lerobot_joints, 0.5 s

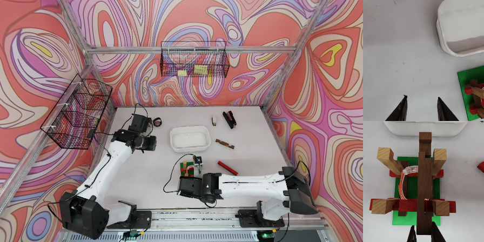R joints 80 92 67 -55 34 72, 146 -15 131, 57 4 -82, 9 -100 1, 15. L joints -16 74 68 -56 3 -10, 295 212 204, 44 -17 -88, -15 -98 12, 33. Camera -121 64 885, 64 0 -77, -1 -100 0
{"right_j1.pos": 80.3, "right_j2.pos": 92.3, "right_j3.pos": 66.6, "right_j4.pos": -54.6, "right_j5.pos": 34.0, "right_j6.pos": 72.1, "right_grip.pos": 17, "left_j1.pos": -15.7, "left_j2.pos": 73.6, "left_j3.pos": 68.1, "left_j4.pos": -56.4, "left_j5.pos": 2.9, "left_j6.pos": -9.7, "left_grip.pos": 38}

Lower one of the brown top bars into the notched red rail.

{"right_j1.pos": 80.5, "right_j2.pos": 91.8, "right_j3.pos": 63.3, "right_j4.pos": -50.3, "right_j5.pos": 33.5, "right_j6.pos": 70.9, "right_grip.pos": 0, "left_j1.pos": -15.7, "left_j2.pos": 73.6, "left_j3.pos": 68.1, "left_j4.pos": -56.4, "left_j5.pos": 2.9, "left_j6.pos": -9.7, "left_grip.pos": 38}
